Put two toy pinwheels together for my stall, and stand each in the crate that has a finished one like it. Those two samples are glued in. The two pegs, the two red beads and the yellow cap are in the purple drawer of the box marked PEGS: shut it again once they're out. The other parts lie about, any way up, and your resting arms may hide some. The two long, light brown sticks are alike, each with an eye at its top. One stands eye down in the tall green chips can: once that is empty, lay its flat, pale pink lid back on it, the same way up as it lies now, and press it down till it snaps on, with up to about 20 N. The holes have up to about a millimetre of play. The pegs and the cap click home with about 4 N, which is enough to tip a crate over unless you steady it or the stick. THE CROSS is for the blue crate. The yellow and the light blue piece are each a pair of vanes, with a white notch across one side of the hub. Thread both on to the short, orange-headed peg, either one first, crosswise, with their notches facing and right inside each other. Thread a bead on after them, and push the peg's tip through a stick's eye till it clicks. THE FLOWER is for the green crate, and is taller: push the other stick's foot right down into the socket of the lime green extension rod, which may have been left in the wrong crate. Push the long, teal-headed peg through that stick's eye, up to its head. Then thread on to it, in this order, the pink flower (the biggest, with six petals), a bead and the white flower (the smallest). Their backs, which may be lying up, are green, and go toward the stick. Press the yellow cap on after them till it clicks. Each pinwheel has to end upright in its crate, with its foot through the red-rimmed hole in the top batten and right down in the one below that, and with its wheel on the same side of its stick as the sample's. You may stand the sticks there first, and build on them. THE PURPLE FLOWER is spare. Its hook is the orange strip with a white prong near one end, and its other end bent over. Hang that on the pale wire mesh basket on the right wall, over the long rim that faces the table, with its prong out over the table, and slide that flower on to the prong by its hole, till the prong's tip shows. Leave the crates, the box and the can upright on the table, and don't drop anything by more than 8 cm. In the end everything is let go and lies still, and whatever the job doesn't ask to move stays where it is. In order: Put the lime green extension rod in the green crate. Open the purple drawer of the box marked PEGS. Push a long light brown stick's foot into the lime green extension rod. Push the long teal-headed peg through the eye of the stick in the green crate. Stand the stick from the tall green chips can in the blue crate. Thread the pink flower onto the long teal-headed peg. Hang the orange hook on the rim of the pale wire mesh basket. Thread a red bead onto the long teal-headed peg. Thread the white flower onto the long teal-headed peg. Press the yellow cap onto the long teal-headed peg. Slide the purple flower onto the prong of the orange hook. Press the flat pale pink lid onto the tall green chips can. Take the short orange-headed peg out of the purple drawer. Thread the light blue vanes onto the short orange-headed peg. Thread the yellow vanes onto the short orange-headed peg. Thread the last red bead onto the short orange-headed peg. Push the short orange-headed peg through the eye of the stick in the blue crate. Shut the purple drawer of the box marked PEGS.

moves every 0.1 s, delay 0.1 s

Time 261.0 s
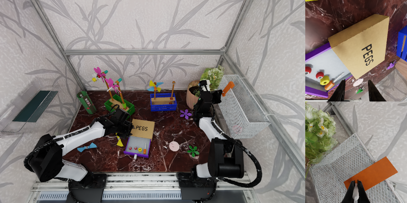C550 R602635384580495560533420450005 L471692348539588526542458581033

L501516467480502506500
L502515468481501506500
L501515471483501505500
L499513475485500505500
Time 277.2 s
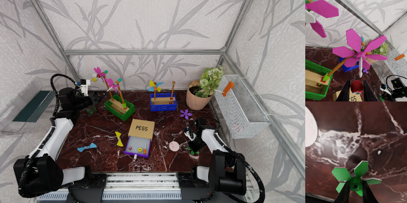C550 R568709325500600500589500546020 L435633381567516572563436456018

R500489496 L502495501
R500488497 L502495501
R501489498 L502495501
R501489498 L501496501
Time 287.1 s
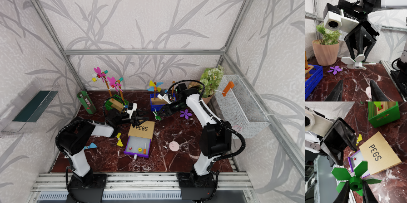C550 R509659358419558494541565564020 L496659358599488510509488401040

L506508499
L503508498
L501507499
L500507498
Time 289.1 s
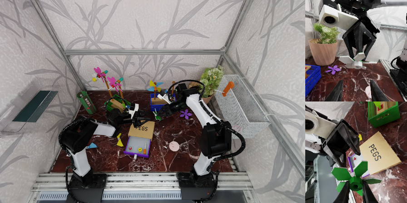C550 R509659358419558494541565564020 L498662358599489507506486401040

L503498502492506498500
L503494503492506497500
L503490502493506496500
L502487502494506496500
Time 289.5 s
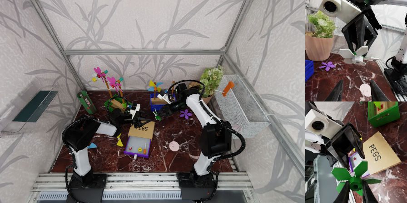C550 R509659358419558494541565564020 L499664358599490503500476403040

L502487503494506496500
L501488503494506496500
L500489504494505496500
L500490504494505496500
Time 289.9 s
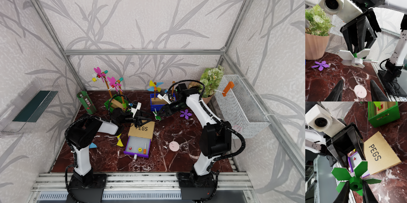C550 R509659358419558494541565564020 L500664358599489498494467406040

L500489505495505496500
L505487504498505496500
L508486503501504496500
L509486502503504496500
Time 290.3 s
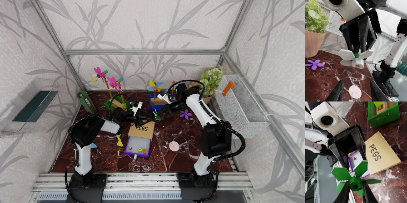C550 R509659358419558494541565564020 L501664358599487493489462408040

L510487500503503496500
L510489499503503496500
L510490498503503497500
L509489499504502497500
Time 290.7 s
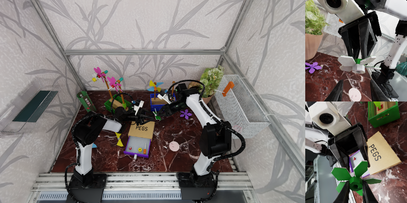C550 R509659358419558494541565564020 L504663358598485490486463408040

L509489500504502497500
L509489500504502497500
L507491501503501497500
L504492501503501498500
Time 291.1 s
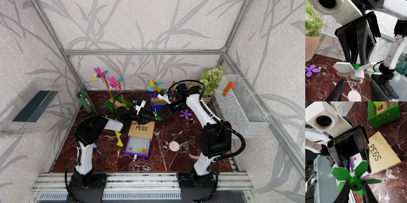C550 R509659358419558494541565564020 L506662358598485488483465408040

L502492501502500498500
L501492501502500498500
L501492501502500498500
L501492501502500498500
L501492501502500498500
L501494501
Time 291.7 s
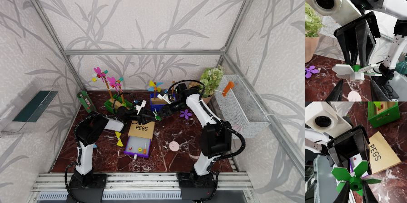C550 R509659358419558494541565564020 L507661358598484488483466408040

L500497500
hold
hold
hold
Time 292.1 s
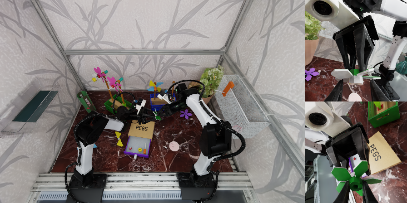C550 R509659358419558494541565564020 L507660358598483487482467407040

hold
L500501501500500500460
L500501500500500500460
L500501500500500500480
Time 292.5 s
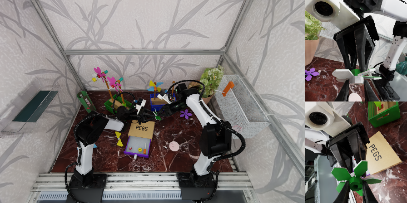C550 R509659358419558493541565564020 L507660358598483488483467407020

L500501500500500500480
L500501500500500500480
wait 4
R500500500500500500518
R500500500500501500518
R500500500500500500516
hold
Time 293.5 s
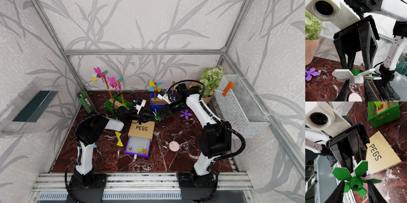C550 R509659358419558493541565564037 L507660358598483488483467407020

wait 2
R509494501 L486497502501497502490
R519487501 L471495504501493504490
R526482501 L464489504502488507490
R529482499 L461477508504484509490
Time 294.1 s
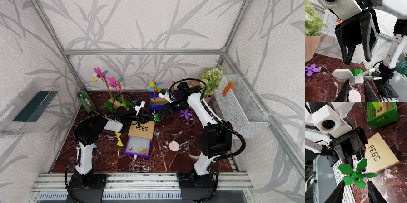C550 R513655360419558497542563566037 L502662358599487492488463408020

R518491495497498500500 L463470511505483510490
R508498492496498501500 L464475514502483512490
R501502491496498501500 L461486515496483514490
R500502493496498501500 L459494514492483515490
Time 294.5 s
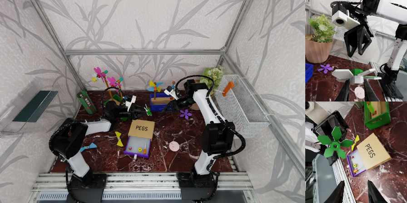C550 R518652360419559497543562565037 L491649361600494506504470405020

R499502494497498501500 L457494507491484515490
R499502495497499501500 L456492501491485514490
R499501497 L468494499493490510490
R499501498 L468492495494490510490
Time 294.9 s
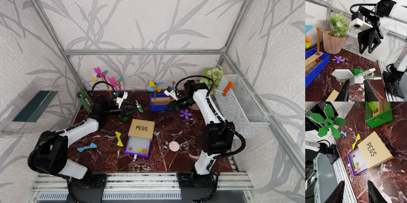C550 R518652359419559495542563565037 L478645363597507521522465409020

L466492492493490510490
L469492491494491509490
L465487487496490508490
L463489484496490509490
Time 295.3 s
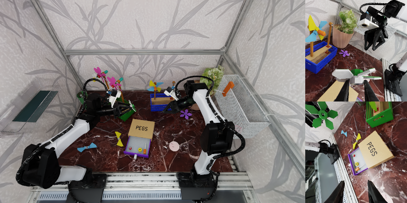C550 R518652359419558495542564565037 L470642361594516529533462413020

L466493485495491509490
L463492486496489510490
L460494485496488511490
L462498487495488510490
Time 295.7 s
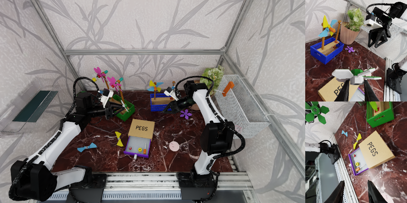C550 R518652359419558494542564564037 L459640359589525539546462420020

L460499493496486510490
L460500500497485510490
L461500504497486510490
L461494509498486507490
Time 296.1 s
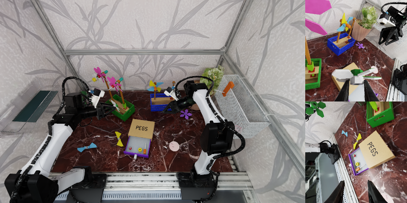C550 R518652359419558494542564564037 L446639360579534551561463430020

L463489512498487504490
L464490515497487502490
L473493511497490501490
L483492511498493500490
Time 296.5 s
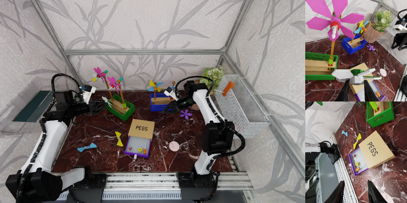C550 R518652359419558494542564564037 L436637365571537560571463440020

L490491512499495499490
L492489514499495499490
L492490514499495499490
L493489512501495499490
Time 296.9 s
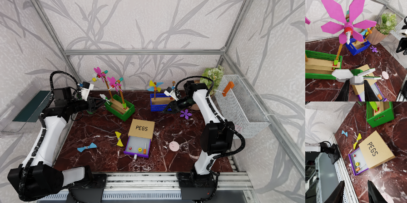C550 R518652359419558494542564564037 L434636370569539562573461443020

L494489509501495499490
L494489508502496499490
L495487509503496499490
L495487509503497499490
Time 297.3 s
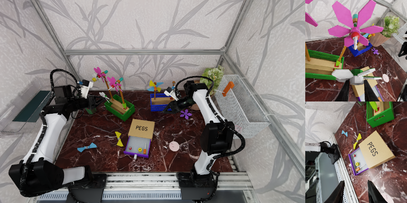C550 R518652359419558494542564564037 L433635373567539563574459447020

L495488508503497500490
L496488505503498500490
L497490503503498500490
L497490501503499500490
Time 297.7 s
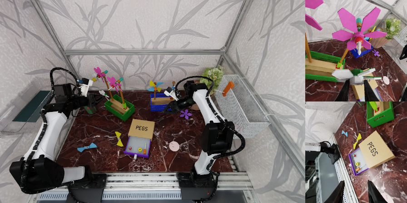C550 R518652359419558494542565564037 L432635375566538564574458448020

L498491500503499501490
L498491500503499501490
L498491500503499501490
L498492500503499500490
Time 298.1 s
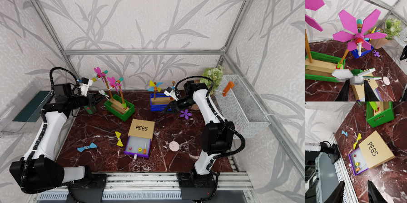C550 R518652359419558494542564564037 L432634375566538565575459448020

L498494499
L499495499
L499496498
L499497498
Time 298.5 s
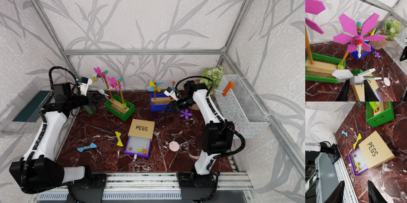C550 R518652359419558494542564564037 L432633375566537565575459448020

L499497498
hold
hold
L500502500
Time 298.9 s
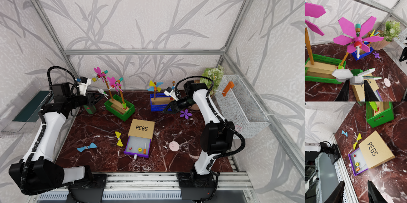C550 R518652359419558494542564564037 L432632375565536566575460448020

L500502500
L500502500
L500502500
L501502500
L501502500
L500502500
L500502500
L501502500
L500502500
L500502500
L504501503499501501490
L506501506498501502490
L508500507497501502490
L508499509497501503490
L507499506497501502490
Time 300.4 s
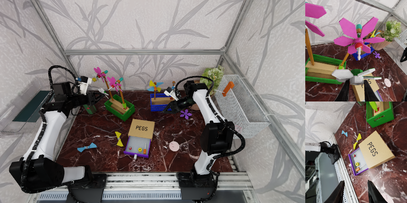C550 R518652359419558494542564564037 L433632377565538566575460448020

L506500506498501502490
L506501506498501501490
L507501508498502501490
L505500506
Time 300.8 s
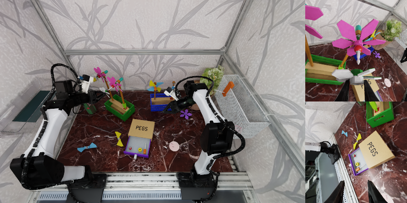C550 R518652359419558494542564564037 L434632378566539565575460448020

L504499504
L503499502
L503499501
L503499501
L503499501
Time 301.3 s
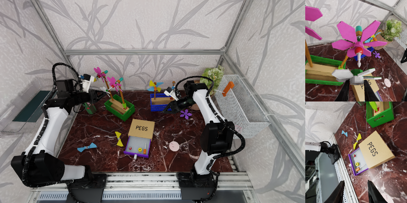C550 R518652359419558494542564564037 L434632379566539564575460448020

L503500501
L502501501
hold
hold
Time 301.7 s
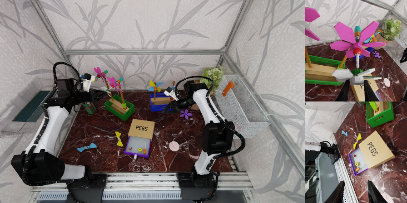C550 R518652359419558494542564564037 L435632379566540563575460447020

hold
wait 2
L501499500
L502499501
L503499501
